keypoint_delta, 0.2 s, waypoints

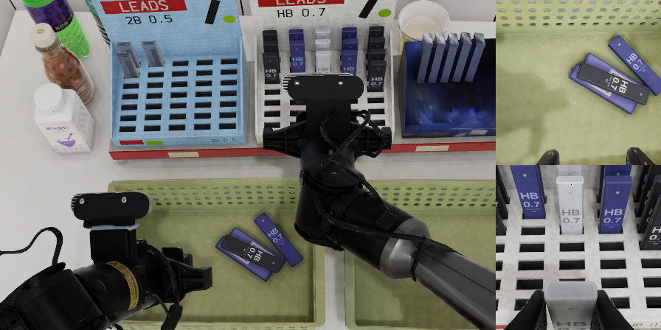R 25 710 425, 3 60 80, 100 1 -5, 19. L -156 693 232, 22 86 45, 98 -20 -9, 30. Camera 879, -9 89 45, 99 10 0

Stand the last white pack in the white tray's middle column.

R499505512512500499489499501 L501502501491505496500503492
